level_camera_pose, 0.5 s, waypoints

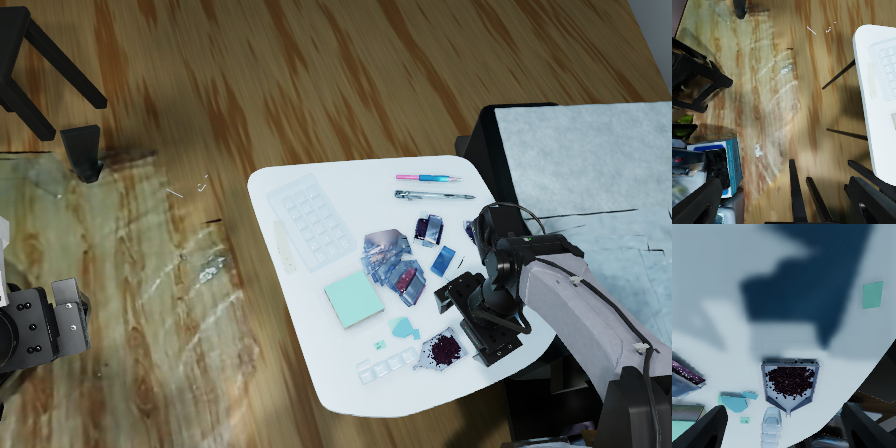R 198 761 197, -15 99 -7, 52 1 -86, 81. L -308 492 142, -12 88 47, 97 0 24, 92. Camera 816, 0 89 45, 100 0 0
R550690299485599493552501414081 L423623285488588547597500524092

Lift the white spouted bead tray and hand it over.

R549698296485598491551500414082 L423623285488588547597500523092
